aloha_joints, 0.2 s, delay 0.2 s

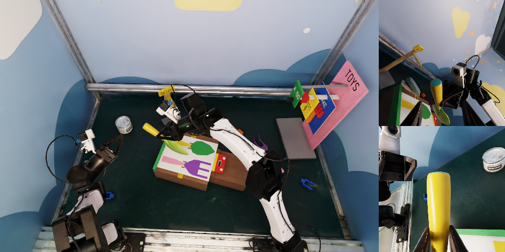R joints 40 130 124 -39 -50 -1, 353 158 226, -14 88 -45, 84 -14 -53, 21. L joints 28 70 18 75 60 -81, 310 297 263, 81 -56 17, -40 -31 86, 51. Camera -100 17 963, 56 4 -83, 4 -100 -1
[0.486, 1.228, 0.306, 1.312, 1.047, -1.414, 0.51, 0.699, 2.266, 2.164, -0.677, -0.866, -0.018, 0.22]

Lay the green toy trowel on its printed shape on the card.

[0.486, 1.228, 0.304, 1.312, 1.047, -1.416, 0.52, 0.658, 2.256, 2.236, -1.063, -0.344, -0.563, 0.11]
